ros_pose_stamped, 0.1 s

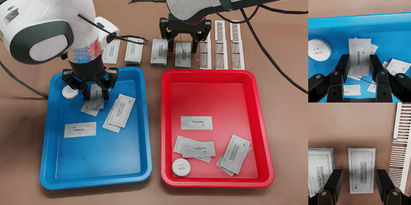R 588 -86 28, 1 0 -100, -8 -100 0, 55. L 430 160 20, -1 1 -100, 3 -100 -1, 38. Camera -3 -5 702, 51 1 -86, 0 -100 -1
right_pose: {position: {x: 0.5883, y: -0.0857, z: 0.0281}, orientation: {x: -0.999, y: 0.041, z: -0.006, w: 0.001}}
right_gripper: {position: 0.0546}
left_pose: {position: {x: 0.4301, y: 0.1599, z: 0.0196}, orientation: {x: -1.000, y: -0.015, z: 0.005, w: 0.006}}
left_gripper: {position: 0.0384}

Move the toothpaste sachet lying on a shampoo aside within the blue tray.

right_pose: {position: {x: 0.5613, y: -0.0907, z: 0.0570}, orientation: {x: -1.000, y: -0.023, z: 0.002, w: -0.004}}
right_gripper: {position: 0.0483}
left_pose: {position: {x: 0.4020, y: 0.1522, z: 0.0419}, orientation: {x: -1.000, y: -0.013, z: 0.002, w: 0.003}}
left_gripper: {position: 0.0298}
